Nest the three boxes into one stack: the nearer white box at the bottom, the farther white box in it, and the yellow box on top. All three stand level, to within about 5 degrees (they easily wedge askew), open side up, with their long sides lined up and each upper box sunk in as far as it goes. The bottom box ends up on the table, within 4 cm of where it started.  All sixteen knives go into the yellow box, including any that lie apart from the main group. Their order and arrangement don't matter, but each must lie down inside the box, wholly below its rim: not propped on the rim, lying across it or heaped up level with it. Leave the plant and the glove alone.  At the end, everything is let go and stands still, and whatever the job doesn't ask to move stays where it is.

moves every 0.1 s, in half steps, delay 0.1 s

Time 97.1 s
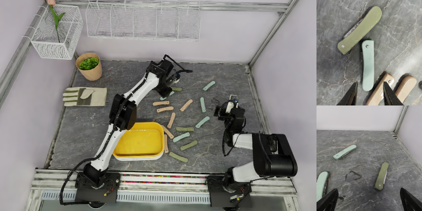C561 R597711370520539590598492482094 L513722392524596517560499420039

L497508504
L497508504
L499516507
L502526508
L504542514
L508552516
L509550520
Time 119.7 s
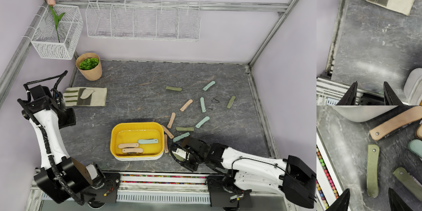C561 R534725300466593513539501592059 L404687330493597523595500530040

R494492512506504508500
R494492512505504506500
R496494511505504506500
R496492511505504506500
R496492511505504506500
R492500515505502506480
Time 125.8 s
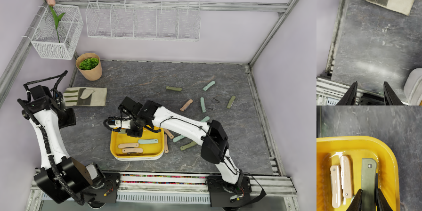C561 R468705326462592501501499600023 L404687330493597523595500530040

R482552484496490500490
R486536485497494499490
R488530484497494499490
R488526484497496499490
R491526482495496498490
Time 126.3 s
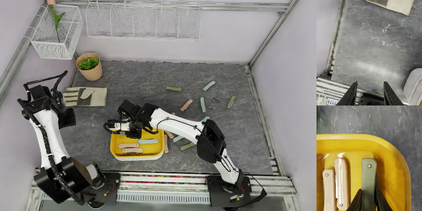C561 R467709326461592501499499600023 L404687330493597523595500530040

R491522482495496498490
R491520482495496498490
R491520482496496495490
R493520481496496495490
R494520483496496495490
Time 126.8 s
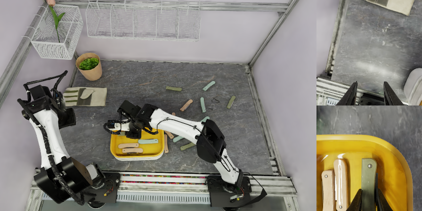C561 R466710326461592500498499600023 L404687330493597523595500530040

R496516486496496497490
R497514488
R497514488
R497514488
R497514488
R497514488
R498514490
R498514490
R498512492
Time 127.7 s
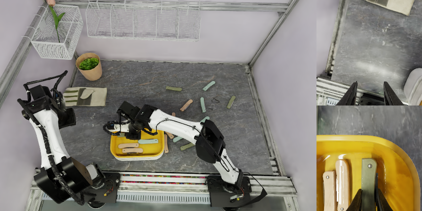C561 R466710325461592499497500600023 L404687330493597523595500530040

R497510495
R497508495
R497506495
R498504496
hold
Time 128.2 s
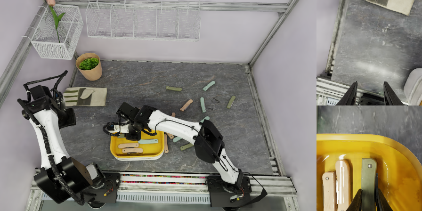C561 R466712324462592499497500600023 L404687330493597523595500530040

hold
R498488496497500499515
R499474498497500499515
R513436500499498498513
R528402502501496497500
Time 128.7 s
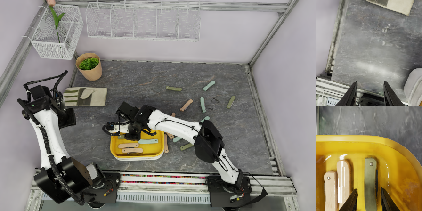C561 R466709324462592498496501600037 L404687330493597523595500530040

R579400509501490493500
R629408516501484488500
R674428521500480487500
R693438528503478488500
R690454523504474489500
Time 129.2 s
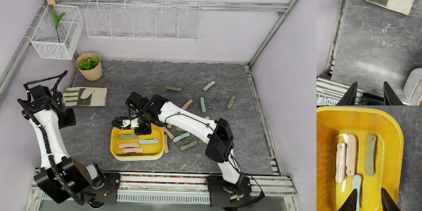C561 R486697328468595495488501599037 L404687330493597523595500530040

R682468515506468488500
R675492510503466488500
R674510508503464488500
R665542503503464488500
R653564500504464489500
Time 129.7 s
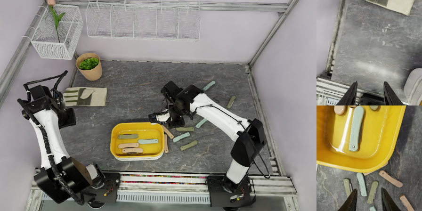C561 R521699333477597491474502596037 L404687330493597523595500530040

R616584498506466490500
R586594503511470495500
R546588509513478498500
R521576512513484500500
R501548517514492502500
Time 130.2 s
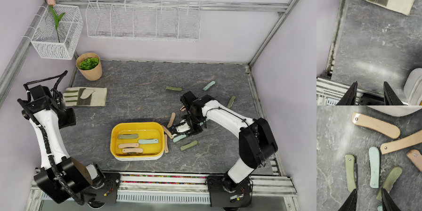C561 R537719330483598486459505591037 L404687330493597523595500530040

R501536515512496501500
R505522511505500497500
R510510506
R512504503
R513502498
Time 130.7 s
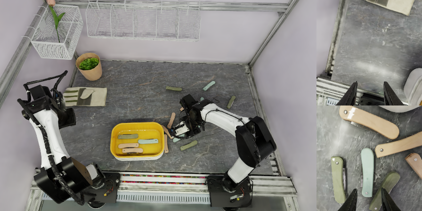C561 R536723332480598491458500591037 L404687330493597523595500530040

R514502498
R516502497499500494500
R516502497497500495500
R515502495497502495500
R515502495497502493500
